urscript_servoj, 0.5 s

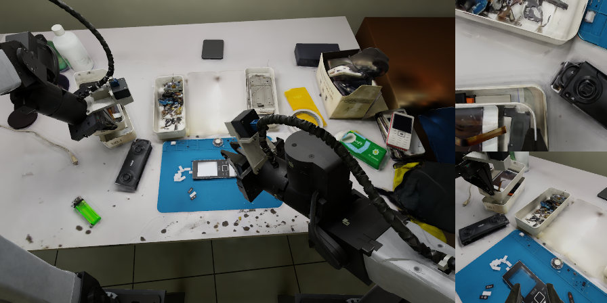R joints 36 66 24 19 -11 -4, 271 2 146, 63 68 -38, 73 -68 -1, 22. L joints 18 106 76 -51 22 81, 374 281 73, 25 -31 -92, -89 -44 -10, 2. Camera 52 -3 549, 48 2 -88, 2 -100 -1
servoj([0.6202, 1.1534, 0.4189, 0.3351, -0.1888, -0.0688]) # right
rq_move(196) # right
servoj([0.3060, 1.8502, 1.3262, -0.8837, 0.3799, 1.4093]) # left
rq_move(250) # left

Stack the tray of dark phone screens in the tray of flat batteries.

rq_move(195) # right
servoj([0.3059, 1.8446, 1.3174, -0.8848, 0.3841, 1.4098]) # left
rq_move(255) # left
